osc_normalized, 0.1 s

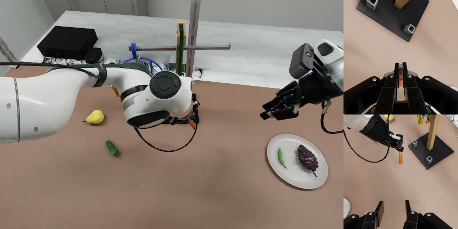R 503 -242 395, 4 50 -87, 92 -36 -16, 40. L 572 -12 218, 40 -16 -90, 58 -72 38, 8. Camera 147 -15 839, 56 9 -82, 15 -99 0

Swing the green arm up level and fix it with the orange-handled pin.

[-0.015, 0.110, -0.029, 0.041, -0.036, 0.090, 0.10, -0.038, 0.019, 0.030, -0.069, 0.061, 0.066, 1.00]
